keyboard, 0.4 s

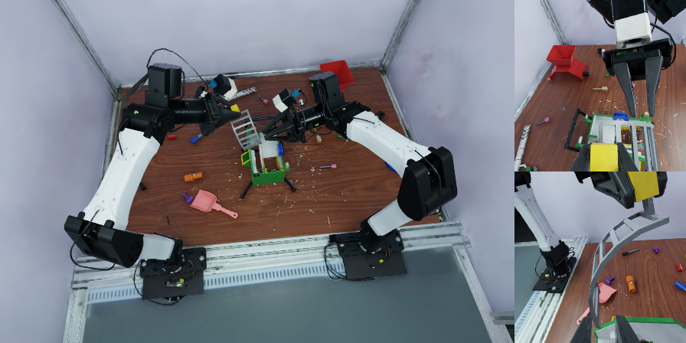R 16 655 454, -95 21 -25, -22 15 96, 16. L -72 584 473, 82 45 36, 32 17 -93, 15. Camera 936, -2 89 46, 100 2 0

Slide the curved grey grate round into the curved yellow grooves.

R> d8 r2 w3 L> x15
